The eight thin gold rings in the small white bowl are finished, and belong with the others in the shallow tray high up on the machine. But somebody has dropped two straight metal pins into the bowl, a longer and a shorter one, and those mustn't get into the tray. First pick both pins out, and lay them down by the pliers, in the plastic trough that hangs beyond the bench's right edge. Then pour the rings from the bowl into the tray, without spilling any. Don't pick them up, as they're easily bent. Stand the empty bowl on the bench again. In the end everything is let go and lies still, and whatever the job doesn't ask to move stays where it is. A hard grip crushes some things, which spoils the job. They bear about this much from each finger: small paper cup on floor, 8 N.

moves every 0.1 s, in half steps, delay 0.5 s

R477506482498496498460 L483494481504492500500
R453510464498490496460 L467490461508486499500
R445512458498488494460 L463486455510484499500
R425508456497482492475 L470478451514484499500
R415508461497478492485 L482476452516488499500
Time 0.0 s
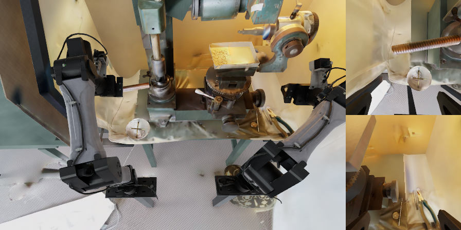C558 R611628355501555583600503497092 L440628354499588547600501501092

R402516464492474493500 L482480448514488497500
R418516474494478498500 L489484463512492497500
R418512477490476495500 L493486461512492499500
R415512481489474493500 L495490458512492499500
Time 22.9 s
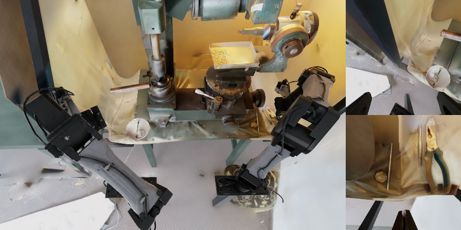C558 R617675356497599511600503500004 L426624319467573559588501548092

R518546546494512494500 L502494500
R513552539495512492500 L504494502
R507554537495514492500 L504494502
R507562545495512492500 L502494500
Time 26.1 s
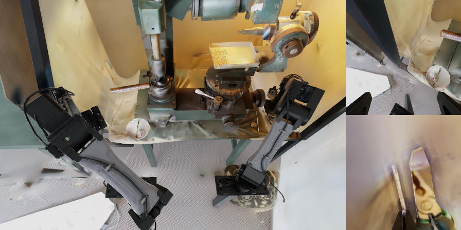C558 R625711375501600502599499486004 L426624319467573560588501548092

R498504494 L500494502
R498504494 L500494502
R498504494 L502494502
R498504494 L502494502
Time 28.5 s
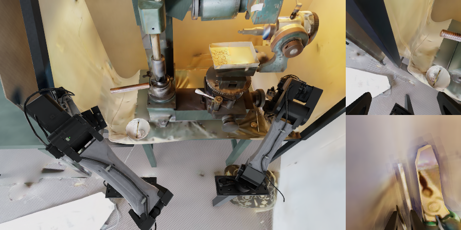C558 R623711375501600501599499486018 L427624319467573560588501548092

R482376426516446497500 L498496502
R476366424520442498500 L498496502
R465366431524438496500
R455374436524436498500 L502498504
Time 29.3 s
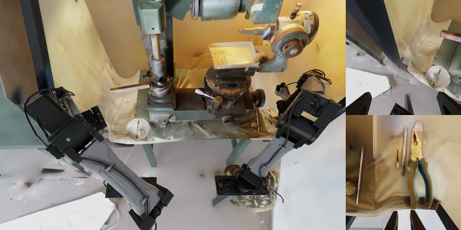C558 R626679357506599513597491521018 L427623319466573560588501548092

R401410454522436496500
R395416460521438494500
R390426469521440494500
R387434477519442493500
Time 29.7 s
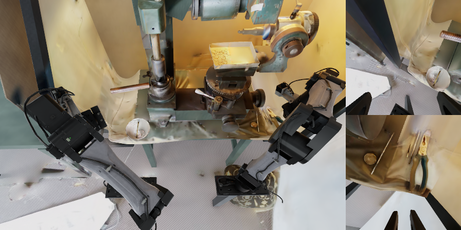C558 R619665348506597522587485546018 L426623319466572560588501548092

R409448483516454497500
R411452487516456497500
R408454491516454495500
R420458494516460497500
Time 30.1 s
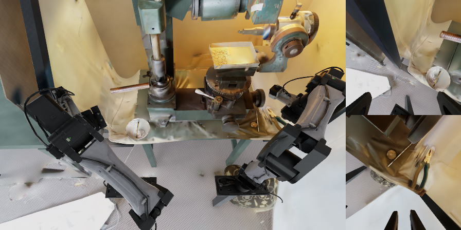C558 R609655342505596529573476564018 L426623319466572560588501548092

R420456492516462497500
R426460492516464497500
R426460494516462495500
R446462492514474497500
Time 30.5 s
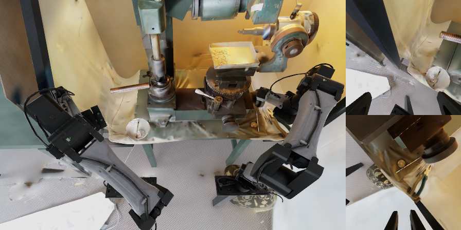C558 R596649341502594534555470578018 L427623319466572561588501548092

R457464491514478497500
R460466493512480497500
R462462493514480497500
R467462491514482495500
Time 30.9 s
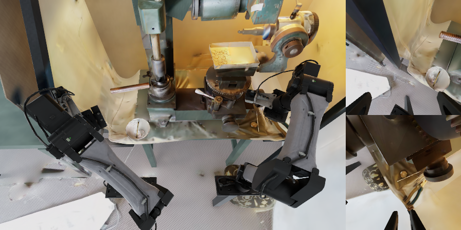C558 R584645342498592538536465586018 L427623320466572561588501548092

R473460492516486495500
R475458492516486495500
R477458492516486495500
R479458492516486495500
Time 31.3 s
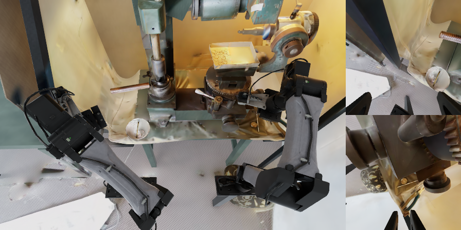C558 R578645342494592538528465589018 L427623320466572561588501548092

R483458493516488495500
R489460491514492497500
R493460491514494497500
R493460491514496497500
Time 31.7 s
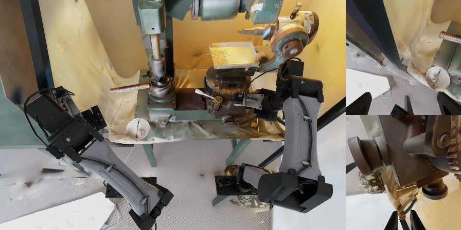C558 R575644342493592539522464591018 L427623320466572561588501548092

R492462493514496497500
R492462493514496497500
R494462494514496497500
R494462494514496497500
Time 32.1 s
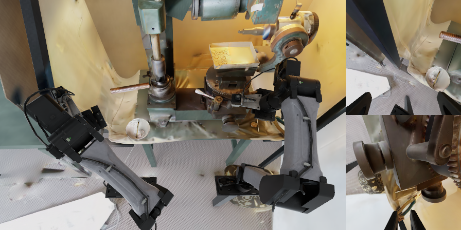C558 R573644342492592539519463591018 L427623320466572561588501548092

R494462494514496499500
R494462494516496499500
R494462494514496499500
R492462493514496499500
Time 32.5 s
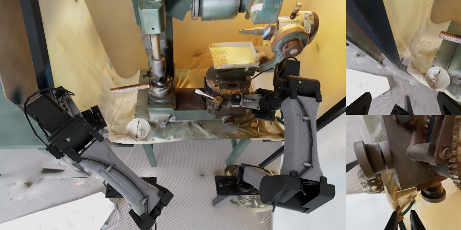C558 R573644342492592539519463591018 L427623320466572561588501548092

R492462493514496499500
R494462494514496499500
R494462494514496499500
R493464491514496499500
R495464492514496499500
R494464494514496499500
R493464491514496499500
R493464491514496499500
R494464494514496499500
R494464494514496499500
R495464492514496499500
R494464494514496499500
R494464494514496499500
R494464494514496499500
R464454495518480495510
R436444497521466492510
R442450497519468493505
R442456495517468491500
R442460497515468489500
R448464498513472491500
R446462502513472493500
R441466505511472491500
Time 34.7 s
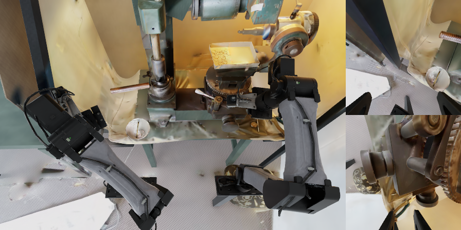C558 R567640342490590542507459591027 L427623320466572561588501548092

R448472504509474493500
R443474506509474493500
R439476509509474491500
R443476508509476493500
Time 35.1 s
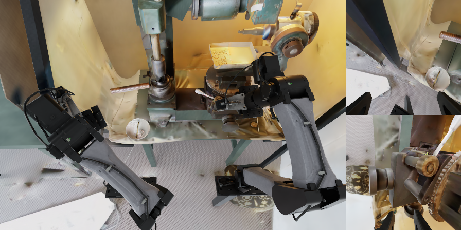C558 R557636342486589543487455588027 L427623320466572561588501548092

R439482511507476490500
R437486515507474490500
R437486515507474490500
R435494515507474490500
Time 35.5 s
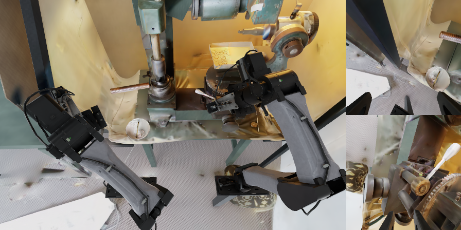C558 R545634342482589542467455583027 L427623320466572561588501548092

R432496519509472489500
R428496518511470491500
R424500524511470491500
R420502526513470491500
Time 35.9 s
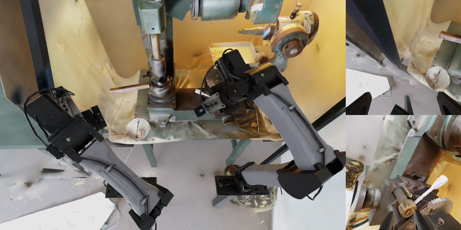C558 R535635343481590538453458577027 L427623320466572561588501548092

R416502527513468493500
R412508525513468493500
R414510525513468493500
R410512523515468493500
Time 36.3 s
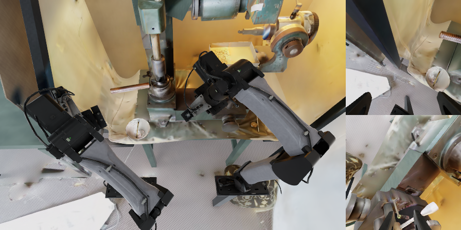C558 R523639344483593533437464569027 L427623320466572561588501548092

R432502521514476497500
R432506521512476497500
R430508521512476497500
R414516519512472495500
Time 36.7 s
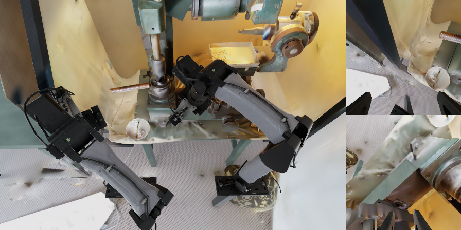C558 R510644346485594531424469557027 L427623320466572561588501548092

R428514516510476495500
R429516514512476495500
R429516514512476497500
R417522512512472495500
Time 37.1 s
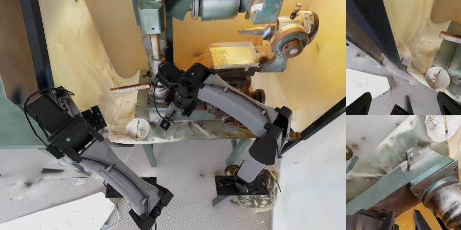C558 R500648347486594531416473546027 L427623320466572561588501548092

R431518511512476497500
R431522511512476497500
R431524509512476495500
R417530508512474495500
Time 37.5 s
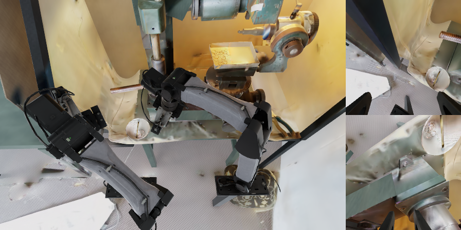C558 R490654347488594530409477535027 L427623320466572561588501548092

R431524507510478497500
R434524499512480497500
R432520493514480497500
R423520490516480497500
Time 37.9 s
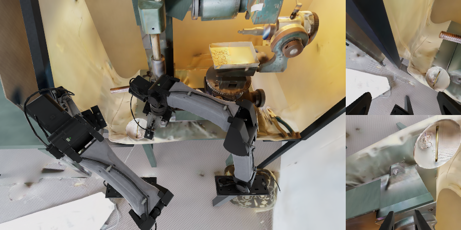C558 R480661347489594531405481524027 L427623320466572561588501548092

R431522489514482497500
R450526500512488497500
R465522509510492499500
R469518516510494501500
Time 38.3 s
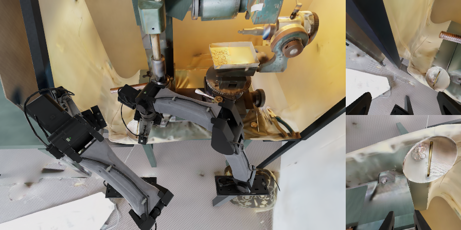C558 R470667345490594533402485513027 L427623320466572561588501548092

R469516512510494503500
R469512510508494503500
R471512506508494503500
R475514506506494502500
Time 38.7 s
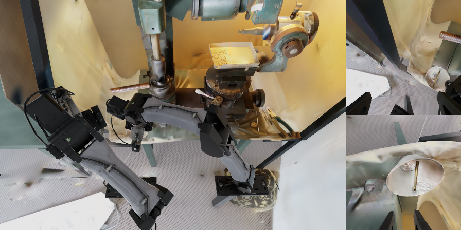C558 R463673342490593535401487506027 L427623320466572561588501548092

R475512506506494502500
R477514506506494500500
R482516505506494498500
R484512505504496498500
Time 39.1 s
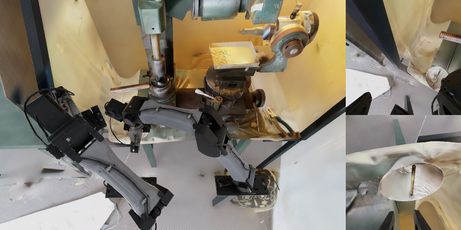C558 R460677343490592537401488504027 L427623320466572561588501548092

R488506505
R488500505
R488496505
R488496505
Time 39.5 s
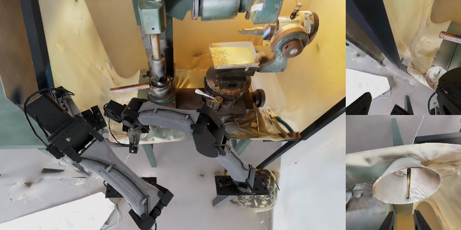C558 R458678343489592538401487503027 L427623320466572561588501548092

R490496505
R488496505
R490496505
R490498503
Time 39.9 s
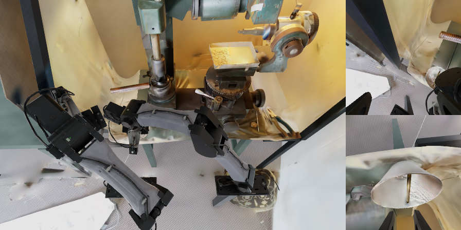C558 R458680343490592538401488502027 L427623320466572561588501548092

R492498503
R492498503
R492498503
R492498503
R492498503
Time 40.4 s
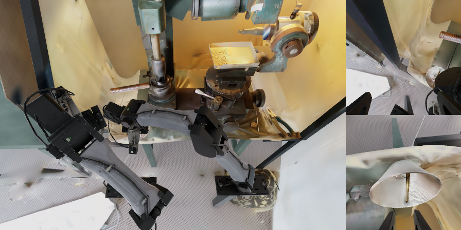C558 R458679343489592538401488502027 L427623320466572561588501548092

R494498504
R494498502
R496498502
hold
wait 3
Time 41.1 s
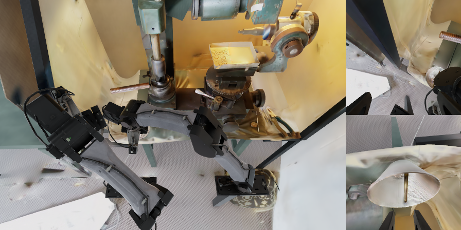C558 R457679343489592539401488501027 L427623320466572561588501548092

R495516508
R493528515
R493536517
R498538520
R501534518
R505530516
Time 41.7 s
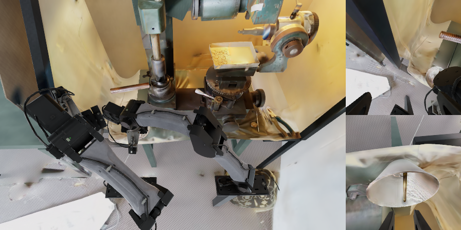C558 R456679344489591539401487501027 L427623320466572561588501548092

R511532517
R515534515
R515536515
R515538513496504496500
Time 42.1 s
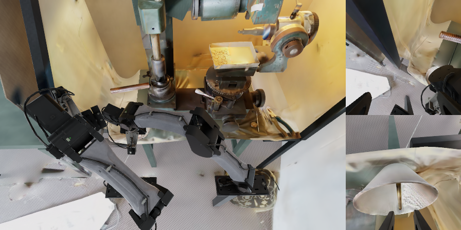C558 R454683345487591540401486499027 L427623320466572561588501548092

R515534511
R517528507
R517526507
R517526507496504496500
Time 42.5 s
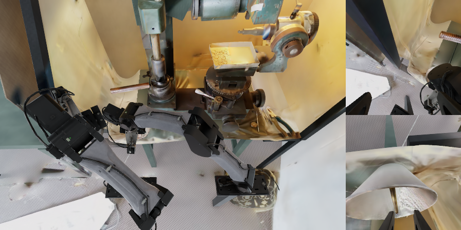C558 R453685346486590540401485499027 L427623320466572561588501548092

R517526507496504496500
R517526507496504496500
R517526507496504496500
R517526507496504496500
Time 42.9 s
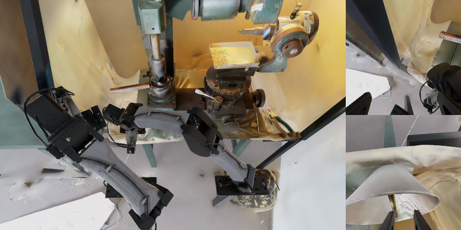C558 R452686347486590541401485499027 L427623320466572561588501548092

R518526505496504496500
R527538508494504494500
R537550509491506491500
R537548509491506491500
R535548509491506491500
R526536506493504491500
R516522505494502494500
R516524505494502494495
R518524505494502494495
R516524505494502494492
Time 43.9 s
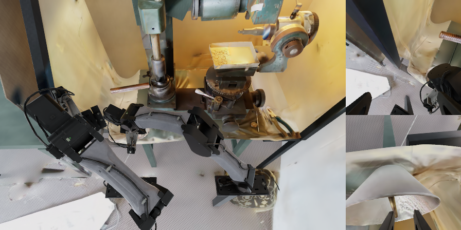C558 R452686347485590541401484499027 L427623320466572561588501548092

R516524503494502494492
R514524503492502495492
R514524501492502495492
R512522499492502495494
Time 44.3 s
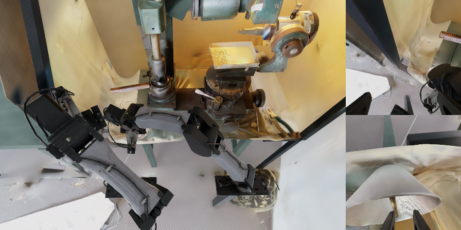C558 R453686347485590542401484499023 L427623320466572561588501548092

R510514497494502498495
R508508495494500500495
R508508495494500500495
R508508495494500500495
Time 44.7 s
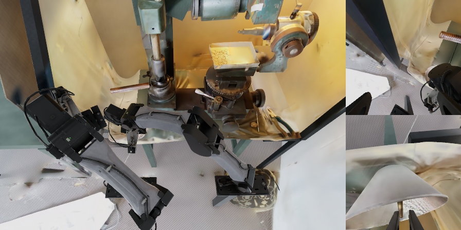C558 R453688348487590542401486500011 L427623320466572561588501548092

R506506496494500500500
R506506496494500500506
R509486489
R512468481
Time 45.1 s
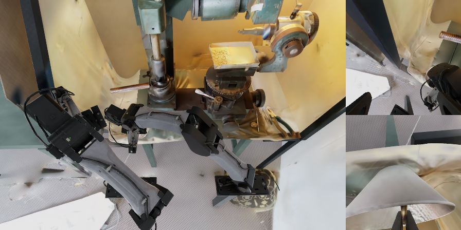C558 R454689348488590542401486500005 L427623320466572561588501548092

R514444469
R515418463
R513418467
R506422472498502506500
R506434480497504508500
R505438484499504508500
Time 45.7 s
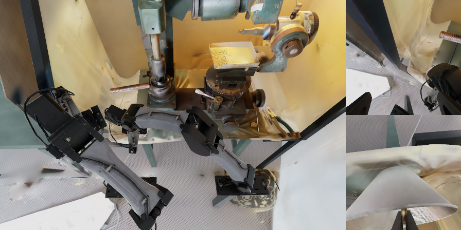C558 R454689348489590541401488500005 L427623320466572561588501548092

R503440486499504510500
R503442488499502510500
R501442488499502510500
R501442488499502510500
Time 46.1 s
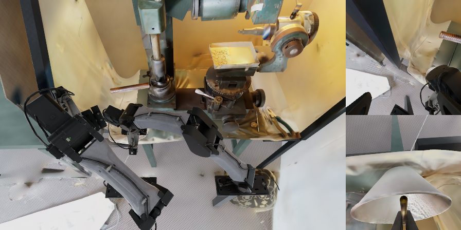C558 R455686345491591540400491500005 L427623320466572561588501548092

R501442488499502510500
R501442488499502510500
R501440488499502510500
R499444490501502510500
